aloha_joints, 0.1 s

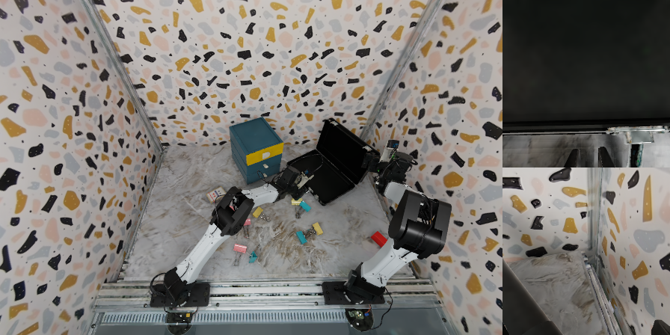R joints -26 103 61 23 -11 -3, 488 -504 200, 92 -24 -31, -25 -97 0, 89. L joints -47 150 115 -2 11 10, 447 -201 27, 41 -69 -60, -87 -50 -3, 11. Camera -123 51 877, 64 0 -77, -1 -100 -1
[-0.822, 2.619, 2.000, -0.039, 0.195, 0.181, 0.12, -0.450, 1.796, 1.066, 0.396, -0.186, -0.051, 1.00]

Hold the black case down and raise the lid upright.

[-0.820, 2.638, 1.995, -0.106, 0.188, 0.182, 0.11, -0.451, 1.790, 1.070, 0.422, -0.189, -0.048, 1.00]
